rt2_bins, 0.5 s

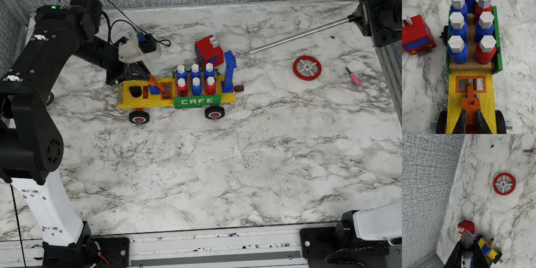R 407 -303 314, 65 9 -76, -70 -32 -64, 13. L 403 151 148, 1 -65 -76, -100 -2 0, 11. Camera -24 27 790, 38 -1 -93, -5 -100 -1

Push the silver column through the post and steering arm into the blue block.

0 128 128 128 128 128 128 255 128 128 128 128 128 128 255
